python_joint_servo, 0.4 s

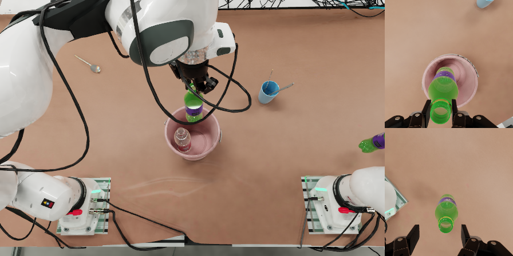R joints 0 -67 -33 -160 -30 97 -61, 197 -698 289, 0 1 -100, 76 -65 0, 64. L joints -23 -3 -35 -98 -2 94 -25, 271 52 436, 0 0 -100, -57 -82 0, 33. Camera -47 49 1027, 32 1 -95, -1 -100 -2
right.servo_j([0.000, -1.167, -0.568, -2.799, -0.526, 1.687, -1.064])
right.gripper.move(0.064)
left.servo_j([-0.401, -0.061, -0.617, -1.703, -0.044, 1.638, -0.432])
left.gripper.move(0.033)

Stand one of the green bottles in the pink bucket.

right.servo_j([-0.008, -1.154, -0.565, -2.792, -0.524, 1.691, -1.080])
left.servo_j([-0.399, -0.071, -0.614, -1.713, -0.045, 1.640, -0.429])
left.gripper.move(0.000)
